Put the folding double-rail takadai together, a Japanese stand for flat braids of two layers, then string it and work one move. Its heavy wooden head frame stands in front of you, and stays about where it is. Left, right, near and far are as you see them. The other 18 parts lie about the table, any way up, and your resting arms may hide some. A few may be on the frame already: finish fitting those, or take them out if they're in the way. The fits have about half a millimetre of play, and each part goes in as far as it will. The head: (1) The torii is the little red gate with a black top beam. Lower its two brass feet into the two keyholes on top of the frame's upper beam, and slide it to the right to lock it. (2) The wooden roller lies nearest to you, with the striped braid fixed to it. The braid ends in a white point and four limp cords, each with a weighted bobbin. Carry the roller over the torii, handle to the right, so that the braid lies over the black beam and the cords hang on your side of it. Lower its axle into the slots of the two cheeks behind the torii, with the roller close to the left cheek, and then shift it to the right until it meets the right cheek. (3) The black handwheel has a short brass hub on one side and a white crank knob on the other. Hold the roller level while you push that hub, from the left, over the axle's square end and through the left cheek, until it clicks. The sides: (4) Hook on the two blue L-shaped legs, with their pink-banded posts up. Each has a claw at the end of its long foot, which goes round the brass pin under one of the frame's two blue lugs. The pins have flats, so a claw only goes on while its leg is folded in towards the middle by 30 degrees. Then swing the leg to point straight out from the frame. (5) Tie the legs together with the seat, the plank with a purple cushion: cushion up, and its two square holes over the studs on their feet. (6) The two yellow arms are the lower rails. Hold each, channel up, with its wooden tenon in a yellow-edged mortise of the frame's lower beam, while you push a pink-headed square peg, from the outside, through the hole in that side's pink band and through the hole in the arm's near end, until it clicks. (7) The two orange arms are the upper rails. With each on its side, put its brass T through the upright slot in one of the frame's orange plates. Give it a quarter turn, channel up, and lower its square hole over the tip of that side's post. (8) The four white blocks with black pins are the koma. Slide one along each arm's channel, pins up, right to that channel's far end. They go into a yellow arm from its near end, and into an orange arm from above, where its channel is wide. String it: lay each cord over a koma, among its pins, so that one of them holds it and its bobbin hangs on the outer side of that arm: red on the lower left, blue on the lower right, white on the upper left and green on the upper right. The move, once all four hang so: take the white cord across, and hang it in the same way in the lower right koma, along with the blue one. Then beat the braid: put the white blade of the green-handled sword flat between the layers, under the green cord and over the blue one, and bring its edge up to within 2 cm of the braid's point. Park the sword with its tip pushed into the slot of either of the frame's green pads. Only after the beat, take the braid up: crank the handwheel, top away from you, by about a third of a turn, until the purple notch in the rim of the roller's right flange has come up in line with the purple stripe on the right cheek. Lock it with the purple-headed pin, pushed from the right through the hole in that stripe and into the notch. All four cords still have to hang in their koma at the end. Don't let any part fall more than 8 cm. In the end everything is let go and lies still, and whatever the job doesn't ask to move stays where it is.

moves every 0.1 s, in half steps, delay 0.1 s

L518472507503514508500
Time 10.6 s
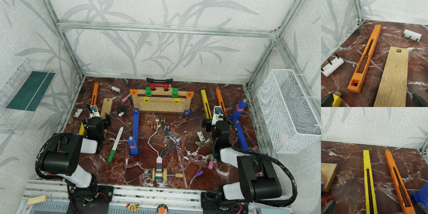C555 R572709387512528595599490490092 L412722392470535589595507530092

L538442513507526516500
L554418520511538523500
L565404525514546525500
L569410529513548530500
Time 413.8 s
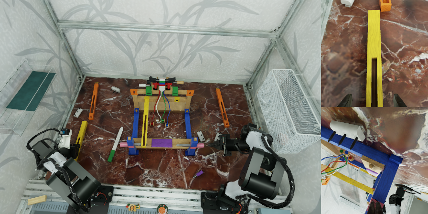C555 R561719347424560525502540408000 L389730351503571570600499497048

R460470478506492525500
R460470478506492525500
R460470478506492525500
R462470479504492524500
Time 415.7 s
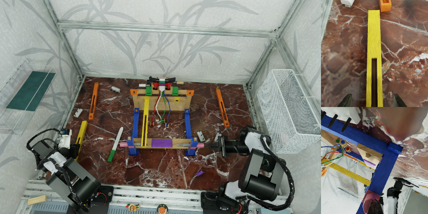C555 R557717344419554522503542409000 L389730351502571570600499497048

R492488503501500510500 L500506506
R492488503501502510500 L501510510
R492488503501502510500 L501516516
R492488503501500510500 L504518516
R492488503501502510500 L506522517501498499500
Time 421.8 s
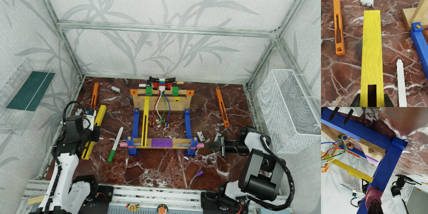C555 R555715344417551523501543410000 L428701364510567574599501485025

L568422505506472500490
L554432508506470500490
L542444508506472500490
L518454507506474500490
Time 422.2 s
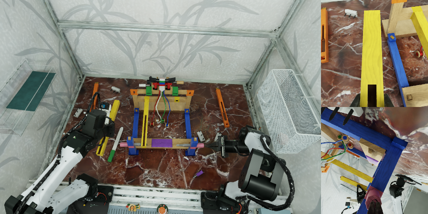C555 R555715344417551523501543410000 L444694365509568573599501487025

L525446506510478499490
L540446503510484499490
L559444503508488500490
L541454504508488500490
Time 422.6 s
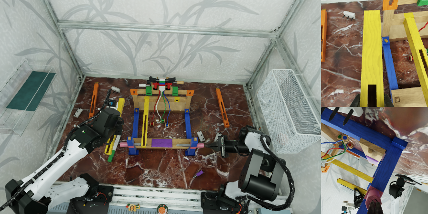C555 R555715344417551523501543410000 L454689365508568573599501488025

L538456504507486499490
L542458500507488499490
L562454500507490499490
L545460500507490499490
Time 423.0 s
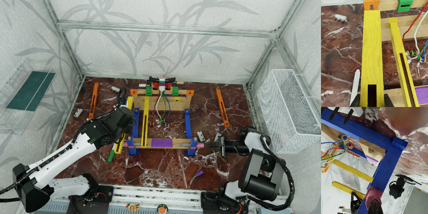C555 R555715344417551523501543410000 L465685364509568573599501487025

L541466501506490500490
L544468498506490500490
L561466498504494501490
L547470498506494500490
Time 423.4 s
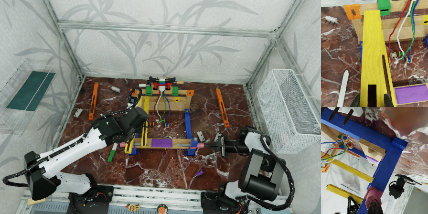C555 R555715344417551523501543410000 L474683363509568572599500487025

L545476500506494500490
L547480498504494501490
L565480500504496501490
L551482500504496501490
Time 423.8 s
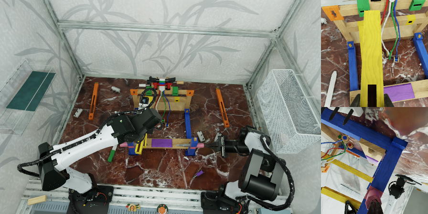C555 R555715344417551523501543410000 L488683362512570571599499484025

L545492503504496501490
L547496504504496501490
L564500504504498501490
L551498503
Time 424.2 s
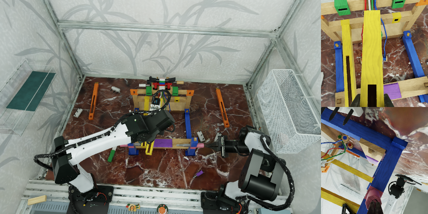C555 R555715344417551523501543410000 L499685362513571569598499482025

L544510507506498500490
L541518513506498500490
L555526518506500497490
L550516515507498496490
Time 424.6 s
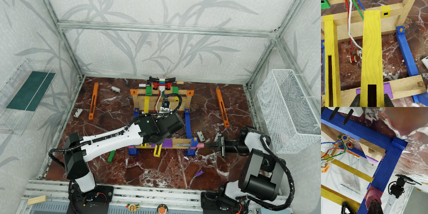C555 R555715344417551523501543410000 L507692362513573567598501480025

L547522518507500493490
L543526522506500491490
L537522522507500490490
L530544524504500496490
